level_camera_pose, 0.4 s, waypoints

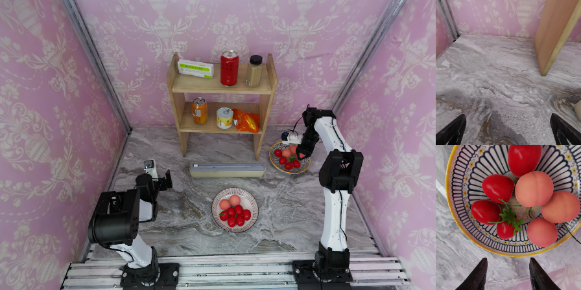R 401 781 607, 1 100 1, 49 -2 87, 48. L -270 804 515, -4 36 93, 100 -5 6, 94. Camera 885, 0 76 65, 100 0 0
R600695402501600501549498587048 L433701379496536593600495506094

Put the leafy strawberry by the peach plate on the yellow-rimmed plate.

done
